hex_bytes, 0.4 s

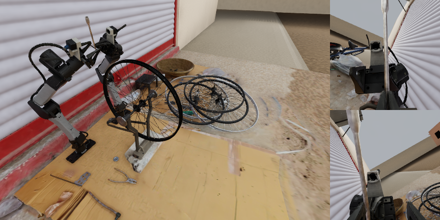R -343 202 750, 65 -45 62, 76 49 -43, 54. L -350 211 808, -30 -33 -90, -81 -41 42, 5. Camera 887, 0 61 79, 100 0 0

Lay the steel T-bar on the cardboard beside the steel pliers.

8517507E68977A57766C9800800800800800800FFF
